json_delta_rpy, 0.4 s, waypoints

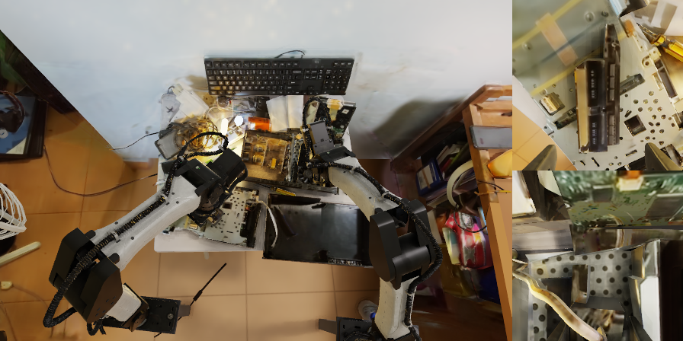R 484 -128 49, 52 -4 -86, -8 -100 0, 42. L 275 159 113, 11 12 -99, 82 -58 2, 67. Camera 44 21 926, 39 2 -92, 10 -100 2

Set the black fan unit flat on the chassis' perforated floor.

{"right": {"position": {"x": 2.9, "y": 3.1, "z": -1.0}, "rotation": {"roll": 0.0, "pitch": 0.0, "yaw": 0.5}, "grip": 0.00}, "left": {"position": {"x": 0.1, "y": -0.1, "z": 0.0}, "grip": 0.70}}
